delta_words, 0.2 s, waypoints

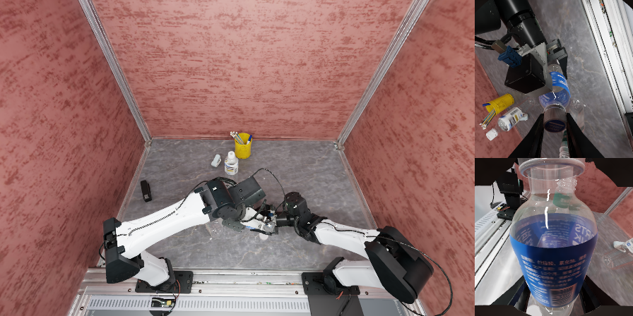R 75 759 311, -92 39 9, -1 -24 97, 61. L 32 648 282, 28 93 26, -40 35 -85, 29. Camera 875, 1 77 64, 100 -2 0

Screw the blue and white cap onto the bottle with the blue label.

R left 1 up 2 near 2 ccw 1 close 41 L right 1 tipaway 0 open 12
